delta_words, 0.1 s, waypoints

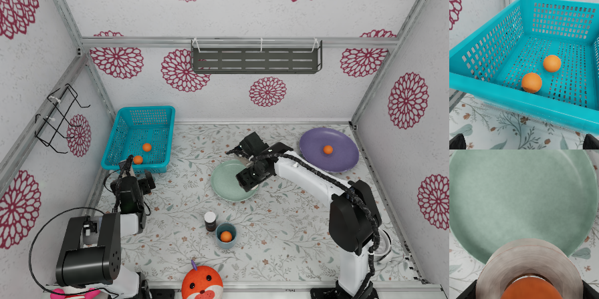R 87 770 477, -19 94 27, 81 0 59, 73. L -341 774 499, -33 33 89, 94 0 34, 92. Camera 880, 0 78 63, 100 0 0

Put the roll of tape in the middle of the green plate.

R left 50 down 12 away 51 tipnear 1 ccw 1 tipright 1 close 11 L right 0
